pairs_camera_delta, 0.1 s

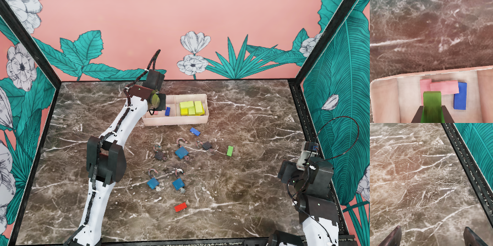R 375 145 820, 20 -29 94, 96 24 -13, 68. L -124 -81 1025, 2 3 100, 100 1 -2, 18. Camera 920, 0 -49 -87

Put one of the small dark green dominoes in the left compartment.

R: position x=+0 y=+0 z=+0 rotation rx=+0.0 ry=+0.1 rz=+0.1 grip=-1 | L: position x=-9 y=+4 z=+10 rotation rx=+0.1 ry=-2.4 rz=-2.1 grip=-14
